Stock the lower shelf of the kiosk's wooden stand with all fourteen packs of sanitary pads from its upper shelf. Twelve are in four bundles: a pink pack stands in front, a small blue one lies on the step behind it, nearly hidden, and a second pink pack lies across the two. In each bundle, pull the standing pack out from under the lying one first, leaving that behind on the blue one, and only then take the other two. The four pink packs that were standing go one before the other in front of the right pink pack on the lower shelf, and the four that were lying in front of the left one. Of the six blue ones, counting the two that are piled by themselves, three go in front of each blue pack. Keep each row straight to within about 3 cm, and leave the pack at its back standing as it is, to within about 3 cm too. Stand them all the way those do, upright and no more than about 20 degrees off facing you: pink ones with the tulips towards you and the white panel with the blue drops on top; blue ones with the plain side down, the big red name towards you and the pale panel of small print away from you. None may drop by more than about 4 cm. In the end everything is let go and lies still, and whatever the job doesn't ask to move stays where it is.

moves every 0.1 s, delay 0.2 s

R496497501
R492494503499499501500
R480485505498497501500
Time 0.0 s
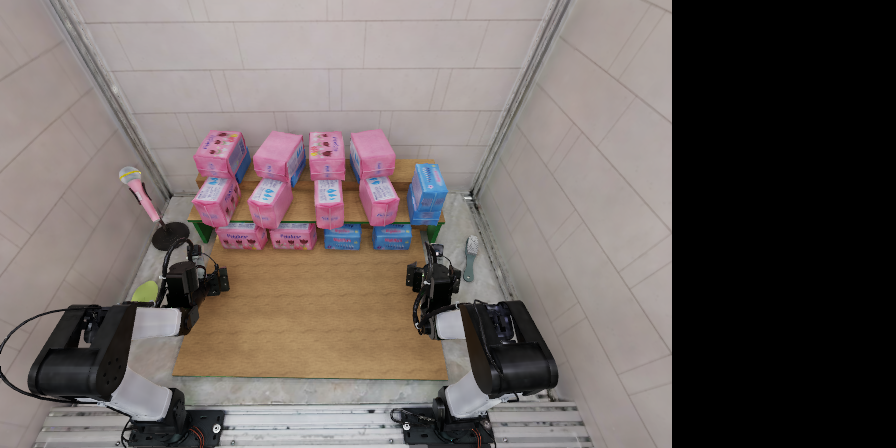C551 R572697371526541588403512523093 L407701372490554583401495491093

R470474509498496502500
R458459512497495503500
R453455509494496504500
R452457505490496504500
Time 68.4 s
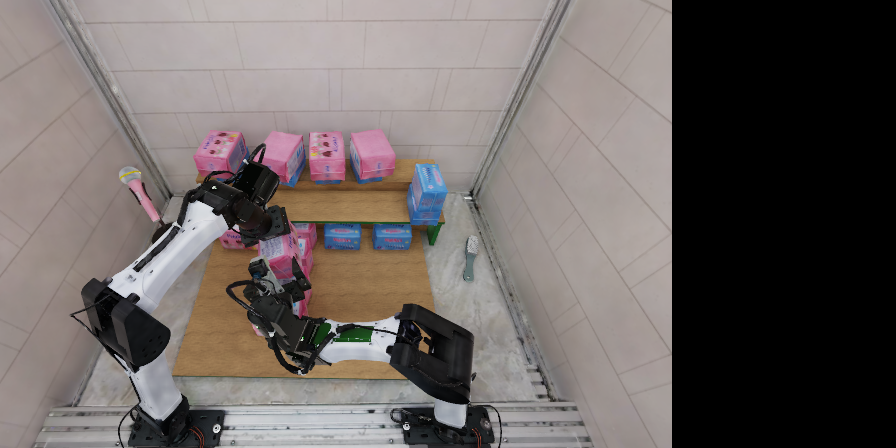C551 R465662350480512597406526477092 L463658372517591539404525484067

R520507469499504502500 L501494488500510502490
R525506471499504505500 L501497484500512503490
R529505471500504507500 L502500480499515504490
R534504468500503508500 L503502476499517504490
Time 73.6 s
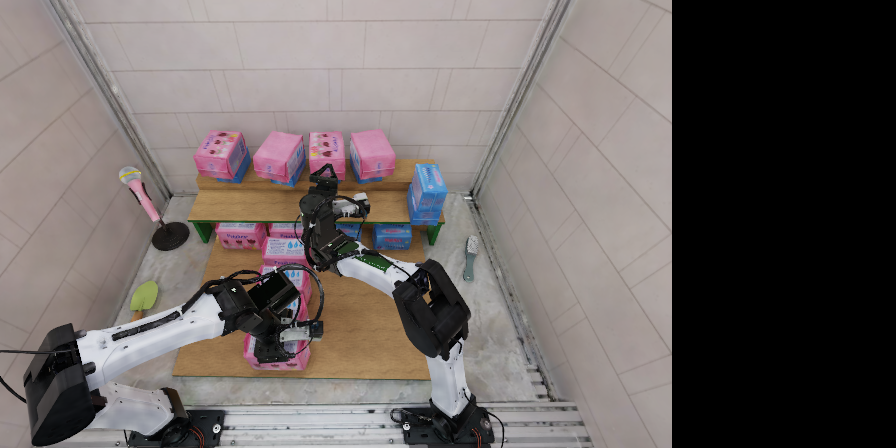C551 R496638403517497598502400496092 L474689312526597501504498600066

R501523509495501496500 L494515497497501504490
R501522508495501496500 L495512497497501504490
R501522507495501496500 L497507499
R501522507495501496500 L499502499
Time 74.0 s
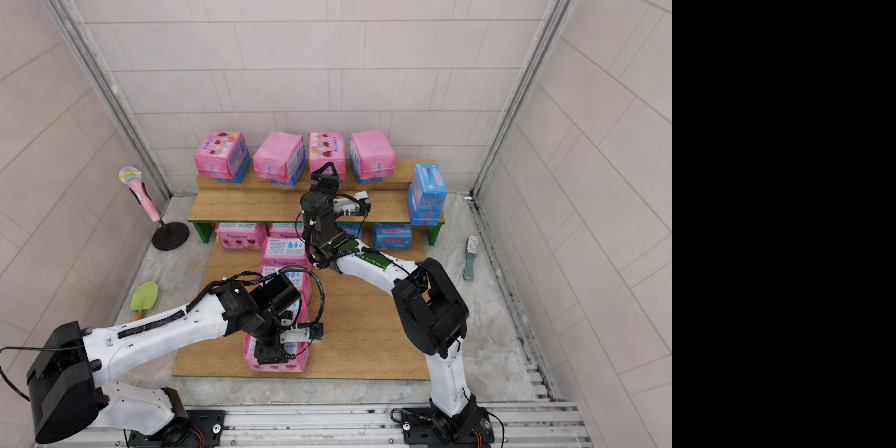C551 R497638404518497598503400496092 L473692312524597500504499600066

R501520506495501496500
R501513504497500498500
R500505502
hold
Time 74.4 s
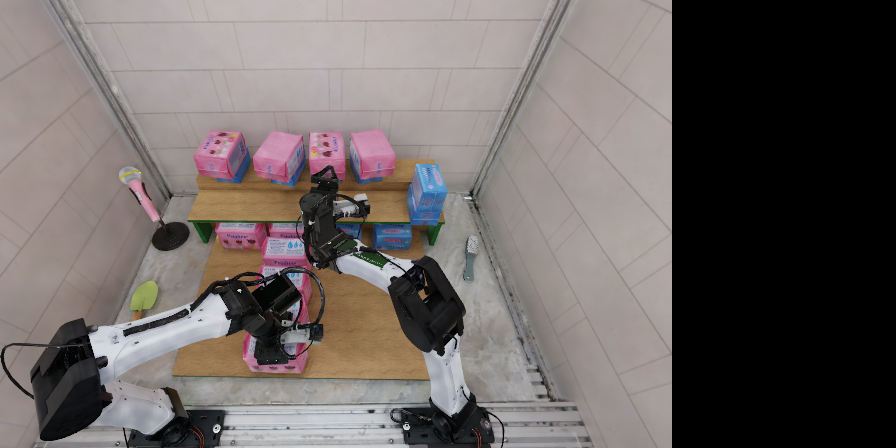C551 R497643406519500598500400500092 L472693312522597499505500600066

hold
hold
R500499504 L500500499500500500516
R501498508 L500500499500500500516
R504498520 L500498499500500500514
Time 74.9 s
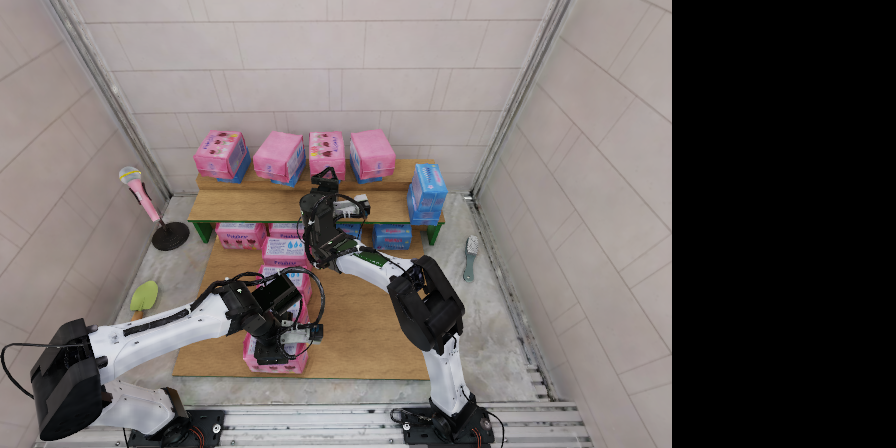C551 R497644406519501598500400501092 L472693312522597499505500600067

R506499529 L500497499
R506502533 L500488499
R505504529 L500482499
R502504523 L500477500
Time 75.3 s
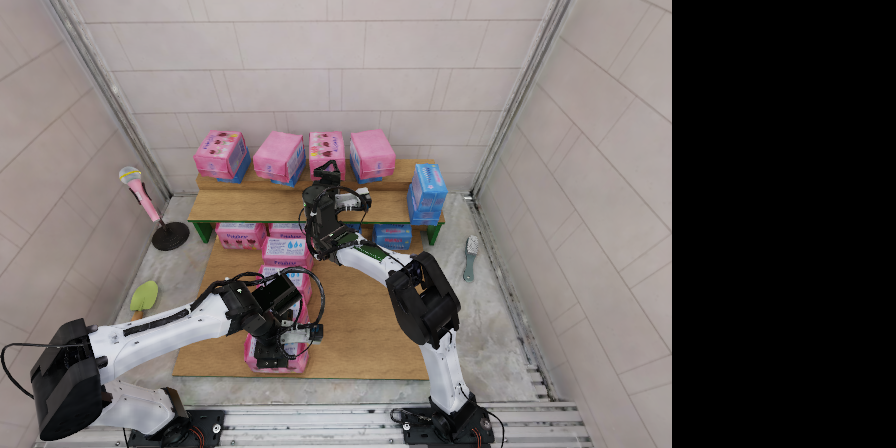C551 R499642413519500598501400499092 L472693312522598498505501600081

R499503516 L501476501
R498502511 L500478499
R498502508 L499480499
R499502506 L499482499
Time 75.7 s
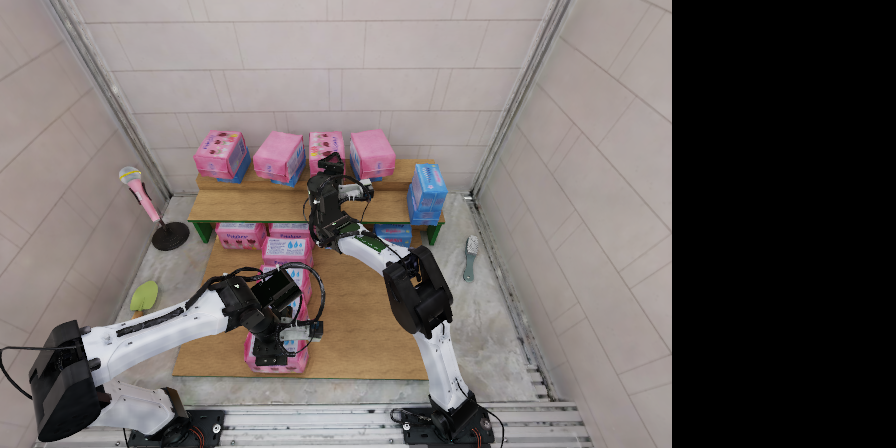C551 R501643420519500598501400500092 L472689312522598498505501600081

R500502506 L500483499
R501502505 L500486499
R501502505 L500486499
R500502504 L500485500
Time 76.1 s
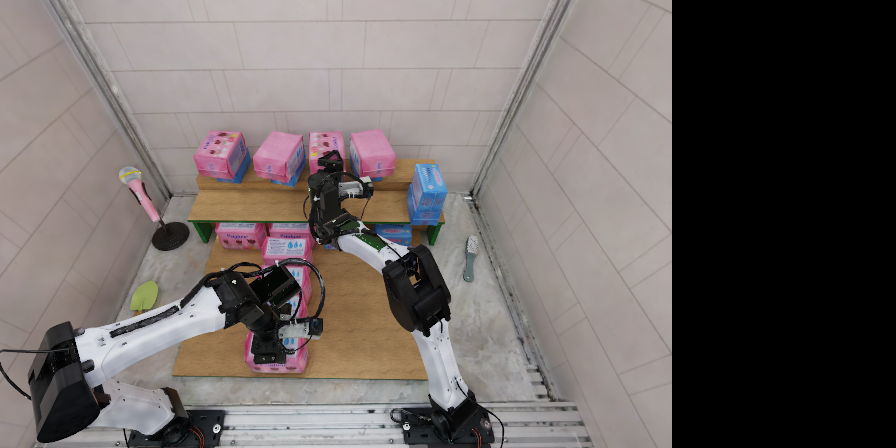C551 R500643422519500598501400500092 L472685312521598498505501600081

R499502503 L501485500
R499502502 L501487500
R500502501 L501491500
L501492500
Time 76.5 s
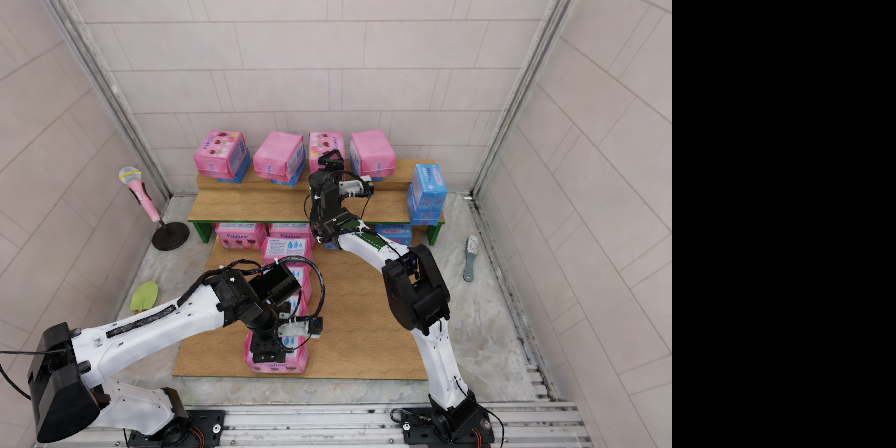C551 R501643423518501598501400501092 L472683312521598498505501600081

L501492501
L502492501
L502493501
L501495500
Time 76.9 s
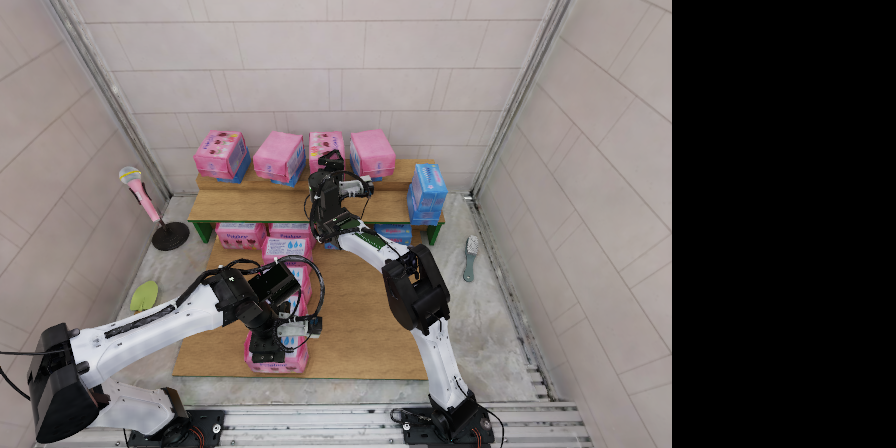C551 R501643423518501598500400501092 L472683311521598498505501600081

L500498499
hold
hold
hold
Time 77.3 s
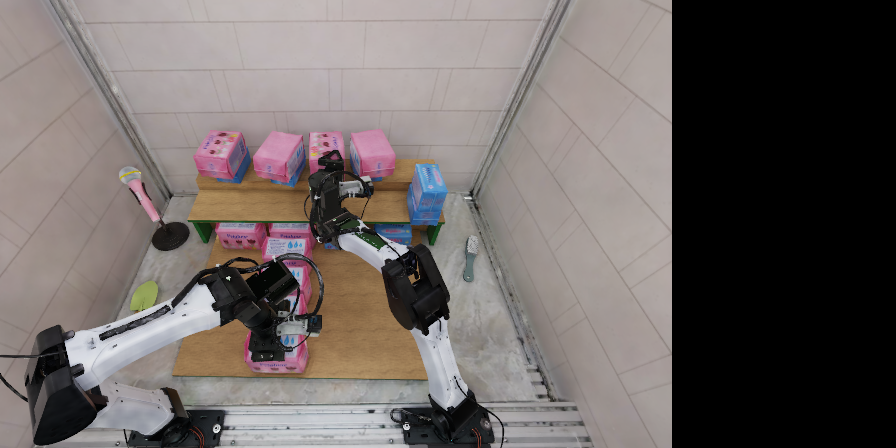C551 R501644423518501598500400501092 L472681312522597499505500600081

R500499500500501499460 L500498501499498499512
R500499500500501499460 L500496502499496499512
R500500500499500499460 L498489504497491498507
R500502500499500499460 L497484507496487497500
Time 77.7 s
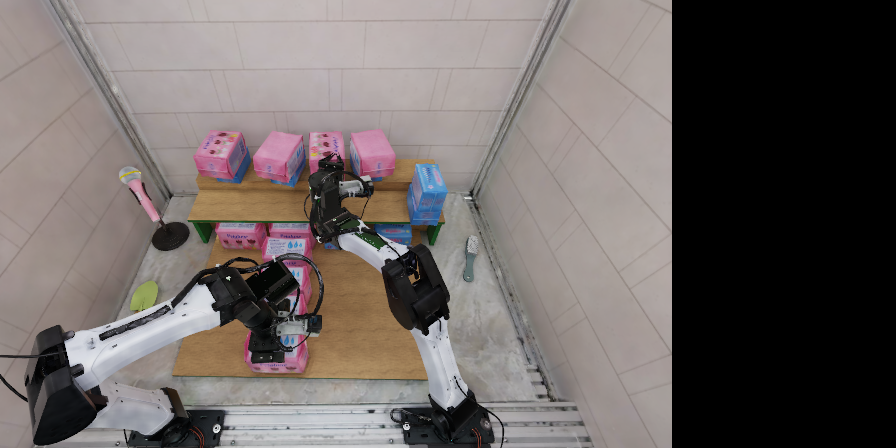C551 R501643423518500598500400500072 L472681312522597499505500600089

R499499500500500500460 L495481508494483497500
R500498499500500500460 L493482507492480497500
R500490497 L492484506491479497500
R500481496 L492486505490479497500
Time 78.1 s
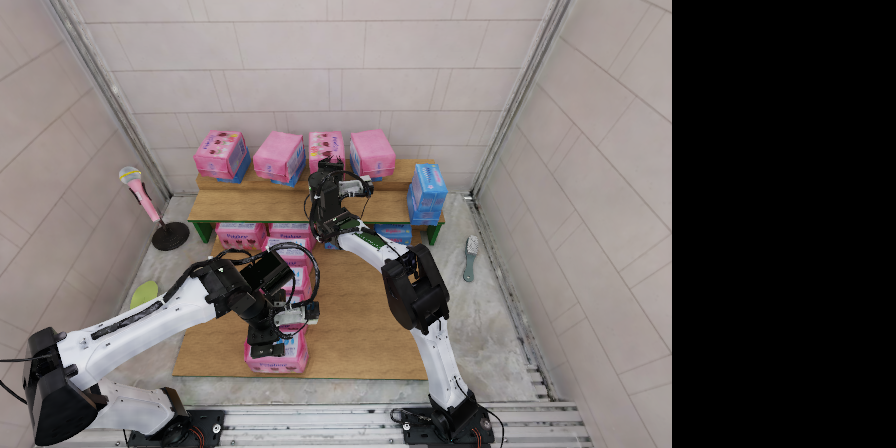C551 R501643423518501598500400501070 L471676315525597500493502600092

R500475488 L492487505490479497500
R501470480 L493488505490479497500
R504469467 L493489506490478497500
R505468455 L493490506490478497500
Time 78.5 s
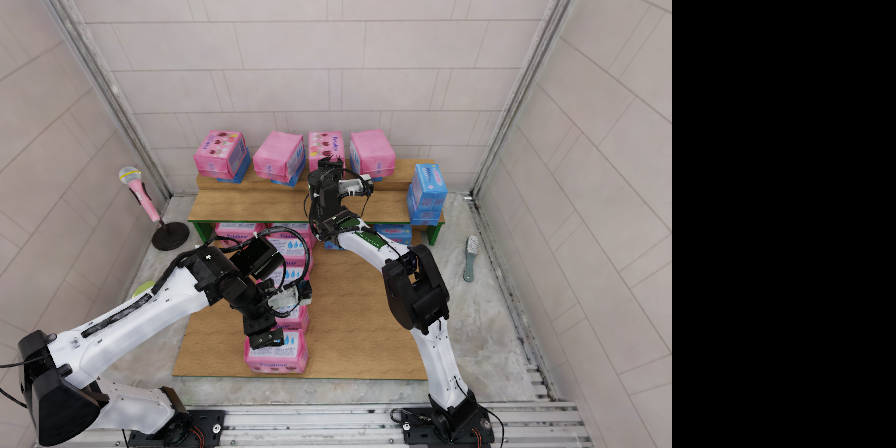C551 R500643424518502598499400503070 L469671318528596498473510596092

R504467448503500502490 L494491507490478497500
R503466448505501503490 L495492507489479496500
R503463448507499502490 L496492508489480496500
R505461448509498501490 L496493508490480497500
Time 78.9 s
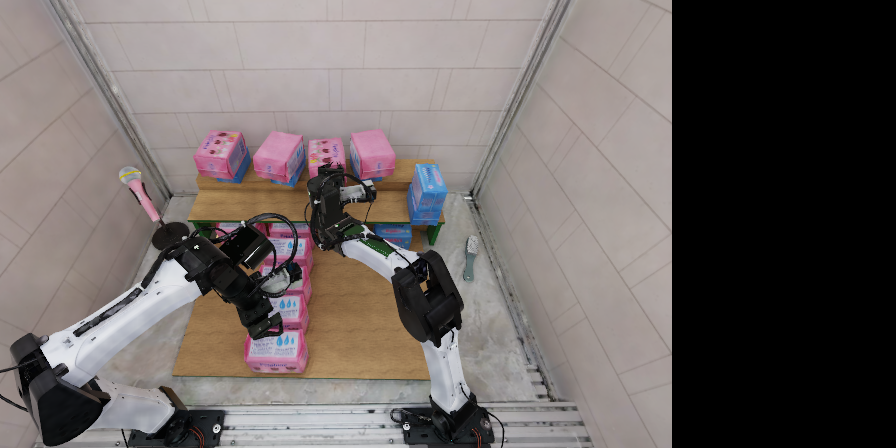C551 R501642413517506598495400507070 L466667321532595498454518587092

R505460457510498501490 L499496505491485498500
R505458457512496499490 L499498505491485498500
R504458454514493497490 L499498507490484498500
R504462457513493497490 L499499507491486499500
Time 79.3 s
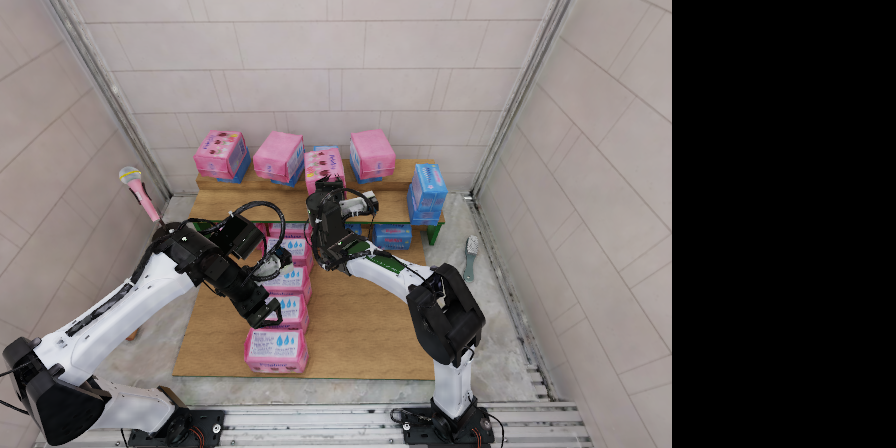C551 R500640400513505599489401506070 L465663323536593498440525576092

R501461461516490495490 L499497509491484498500
R499462466518487492490 L499496509490483498500
R497468471519485489490 L498494511489480497500
R493469476520484487490 L498493512489479497500
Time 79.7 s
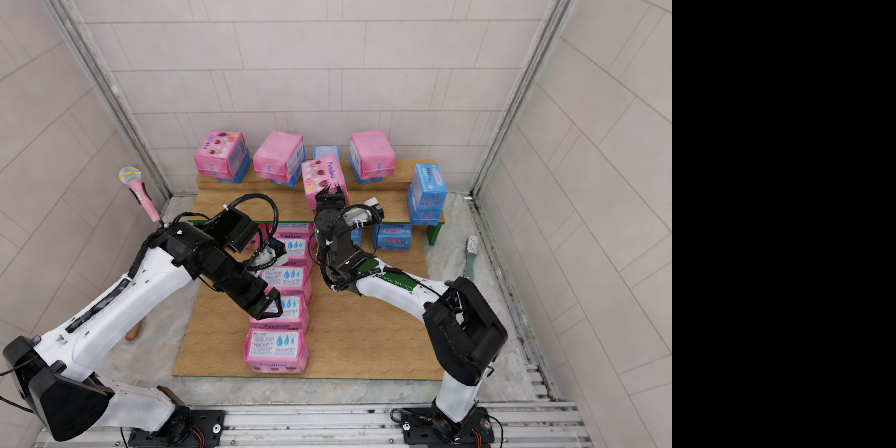C551 R501638389506499600478403500070 L464661326539592498431531565092

R489466481521484487490 L498493511488479497500
R489465483522484487490 L498493511488479497500
R489465482523484487490 L498493511488478497500
R489468482523484486490 L497493511488478497500
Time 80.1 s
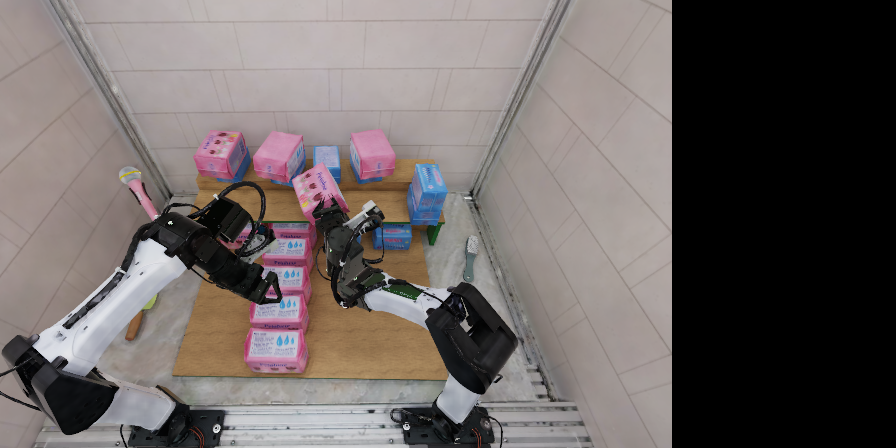C551 R498641385490491599460409488070 L463656329542591500421537548092

R487471479523484485490 L497493511488478497500
R484474478523484485490 L497492511488478497500
R483476477523484485490 L497493510488478496500
R482480477523484485490 L496492510488479496500
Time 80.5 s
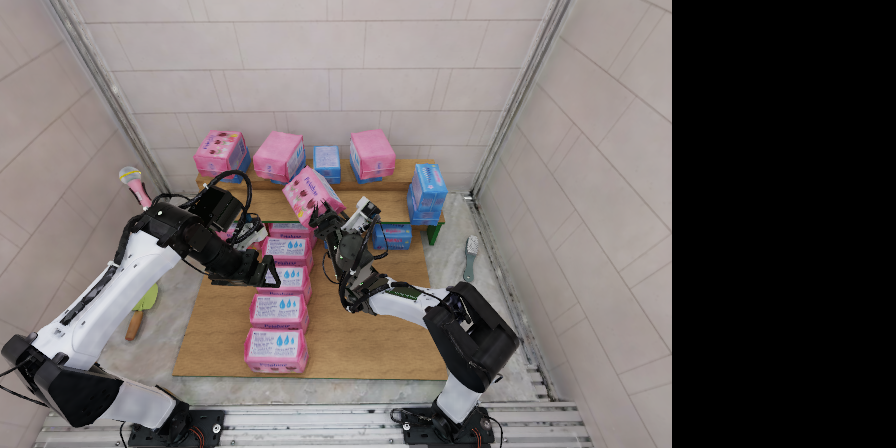C551 R494640382472482594447421469070 L461652333546589502414543527092

R482484477522485485490 L496493510488479496500
R482488477522485484490 L496492511488479496500
R483489477522485484490 L496493511487478496500
R484490478523485485490 L496494512487478496500
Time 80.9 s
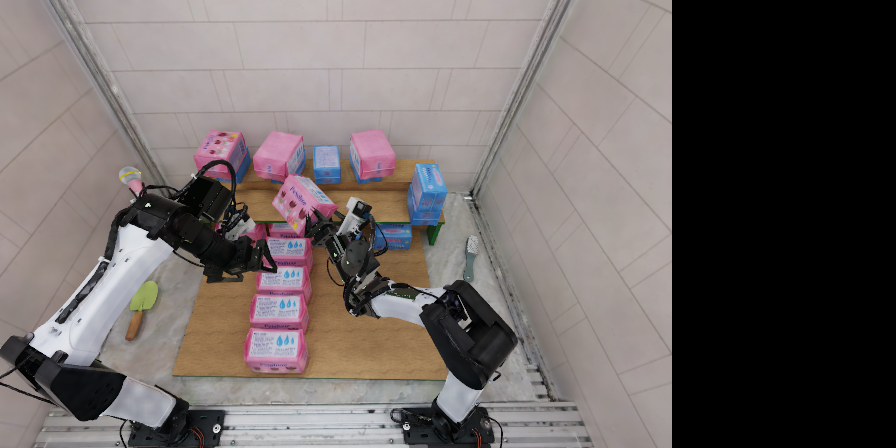C551 R489641378454476586439438450070 L460647336549587505413549506092

R485491478523485485490 L496495513487478496500
R485493478523485485490 L496495513488478496500
R486493477523484485490 L495496514488478496500
R486494477524484485490 L495496515488478496500
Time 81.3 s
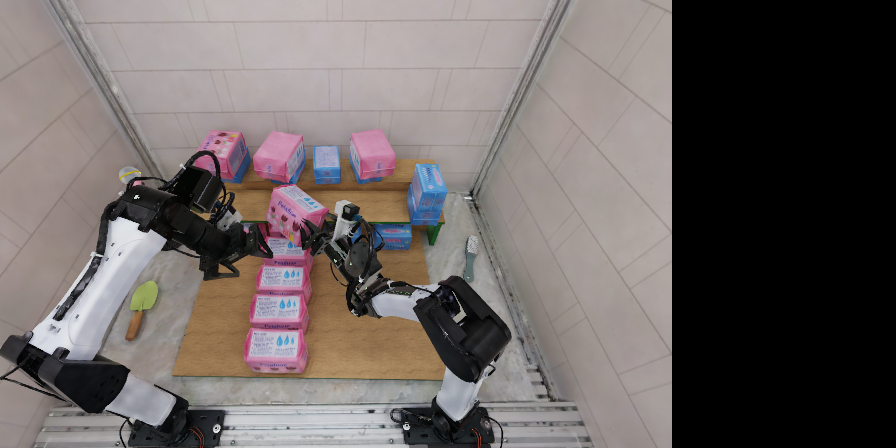C551 R483644375438476574437459434070 L458642339552585509416552484092

R487495477524484485490 L495497517488478496500
R486496476524485485490 L496499519488478496500
R486496475524485486490 L496500521488478496500
R486496475524484486490 L496502522488478496500
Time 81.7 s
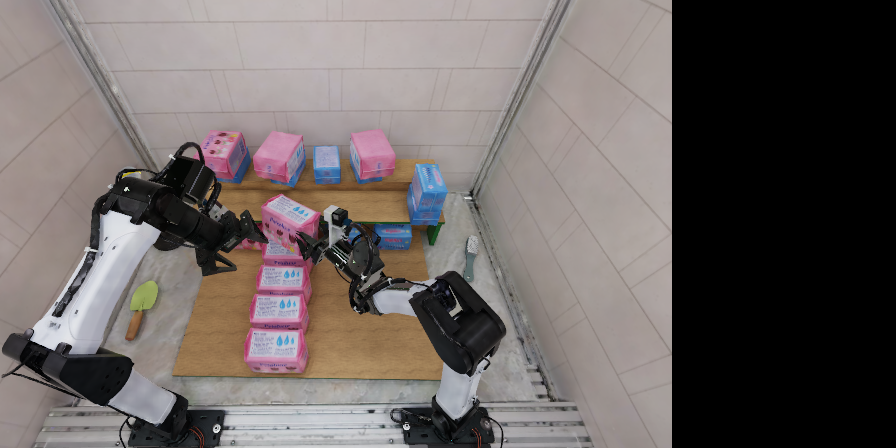C551 R479649372423479560443482420070 L456638343553584513424554463092

R486497477524484486490 L496503523488478496500
R486498478524485486490 L496505523488478497500
R486497480523486488490 L497508523487478497500
R487498481521486489490 L498510523487478497500
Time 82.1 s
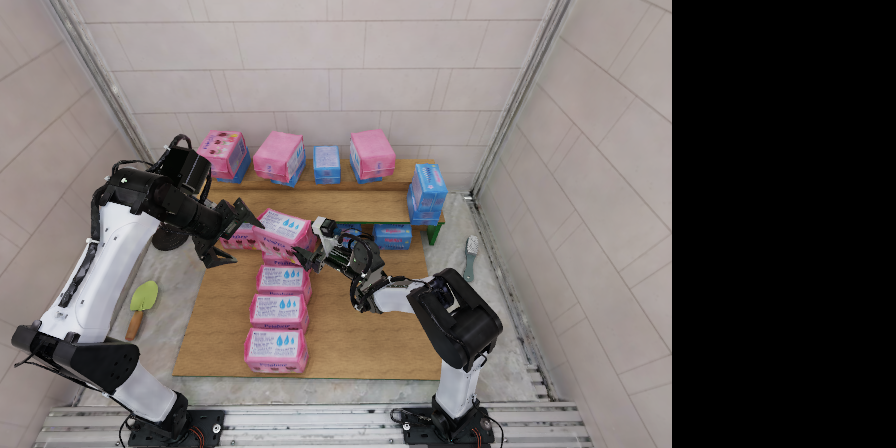C551 R475654366411484543455505411070 L455636349554583517436553445092

R490497484518488491490 L498514523487478498500
R493496487516490493490 L499517524487477499500
R496493490512493496490 L501519523488478499500
R497491493510495498490 L503520523489479500500
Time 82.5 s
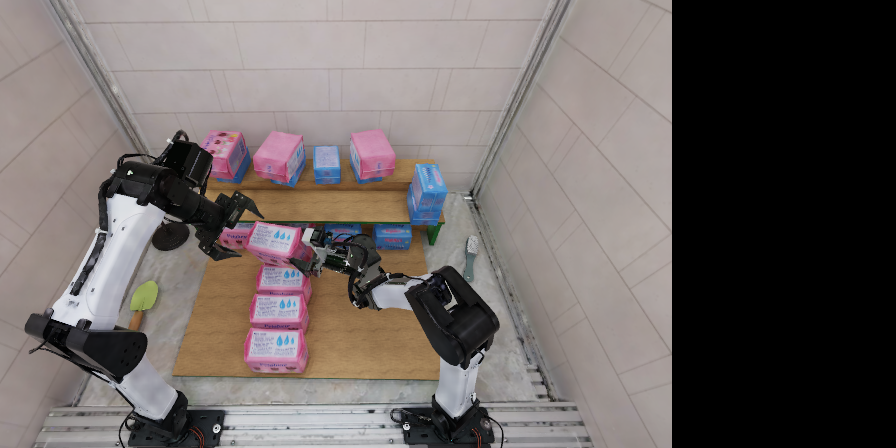C551 R471657362405491529470525408070 L455637354553583519450548428092

R499489495507497500490 L503517519492485500500
R500487497506499502490 L503518516494489501500
R500486498505499503490 L505518513495492501500
R501485499504500503490 L506519512496494502500
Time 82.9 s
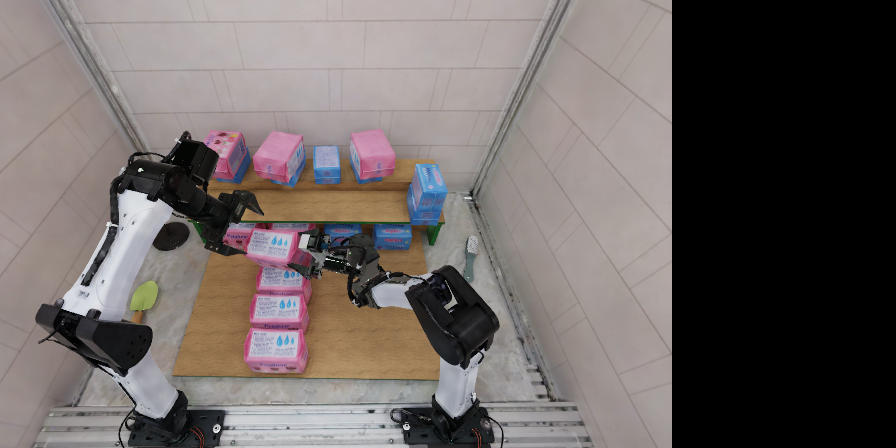C551 R471659360403494524476532408070 L455640358552583520465542416092

R501485499504500503490 L505522511495495502500
R501485499504500503490 L504521511496496502500
R501486499503500503490 L504522510496496503500
R501488499503500503490 L505522510497497503500
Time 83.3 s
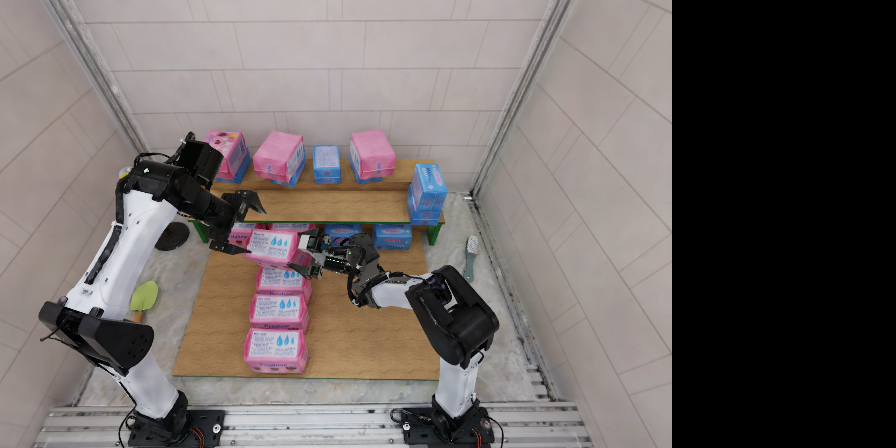C551 R470659360403494523476532408070 L457640359551583521469541414092

R501489498503500502490 L505522509497498503500
R501491498 L503520509497498502500
R501493499 L501517508498498502500
R501494499 L501515508498499502500
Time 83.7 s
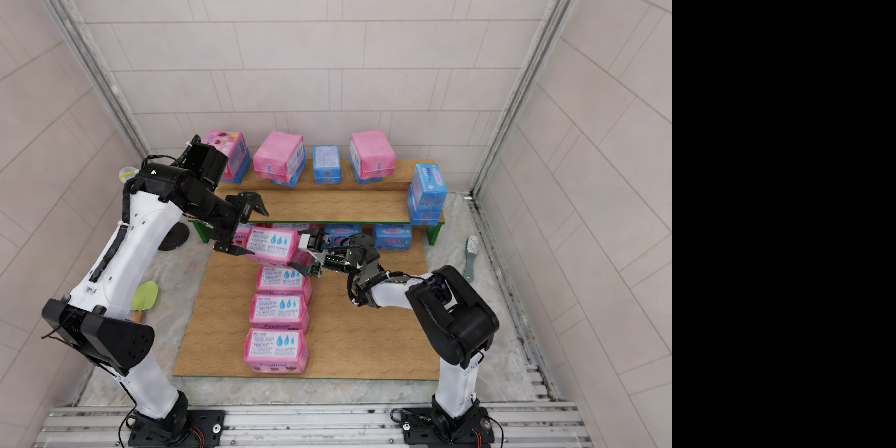C551 R470657360403492523476534409070 L458643359551584520470539413092

R501495499 L501514507498499503500
R500497499 L500513506498499503500
L500513506498499503500
L501512506
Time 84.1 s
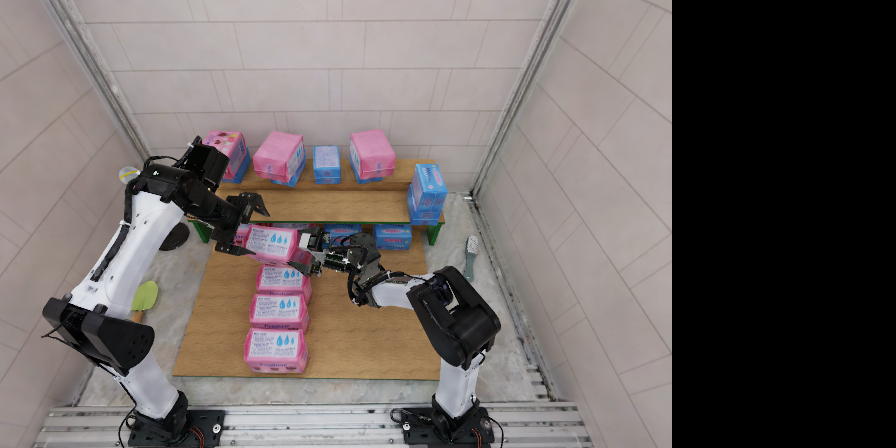C551 R471656360403491523475535410070 L458644360551584520471539413092

L501510504
L500506502
L500502500
hold
